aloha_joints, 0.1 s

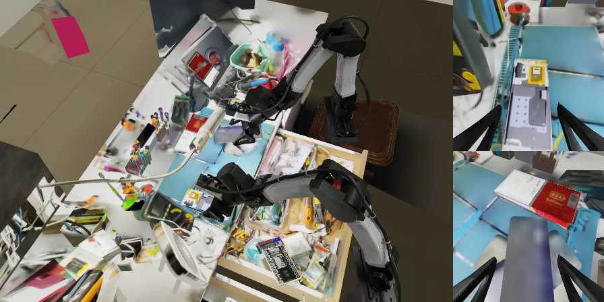R joints 15 101 41 15 6 6, 406 -215 31, 71 9 -70, 12 -99 0, 90. L joints -29 126 78 -1 -6 -8, 485 63 20, 64 -22 -74, -31 -95 1, 84. Camera 428 667 1140, 1 -59 -81, -100 -1 0
[-0.514, 2.191, 1.360, -0.018, -0.113, -0.148, 0.91, 0.266, 1.762, 0.715, 0.262, 0.109, 0.106, 0.98]

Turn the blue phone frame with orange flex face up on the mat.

[-0.514, 2.191, 1.360, -0.018, -0.113, -0.148, 0.91, 0.266, 1.767, 0.716, 0.260, 0.109, 0.107, 1.00]
